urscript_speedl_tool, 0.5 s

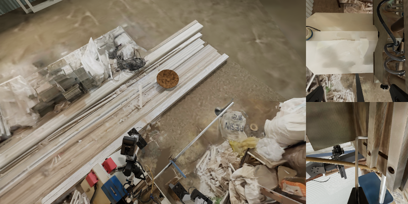R -74 1444 -50, 68 42 -61, -20 90 39, 4. L 79 1158 -384, -37 89 -28, -66 -3 75, 95. Camera 1524, 0 91 42, 100 0 0

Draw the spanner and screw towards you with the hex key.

speedl(in_tool([0.094, -0.005, -0.014, 0.06, 0.31, 0.12]), a=5) # right
rq_move(255) # right
speedl(in_tool([0.000, 0.000, 0.000, 0.00, 0.00, 0.00]), a=5) # left
rq_move(0) # left
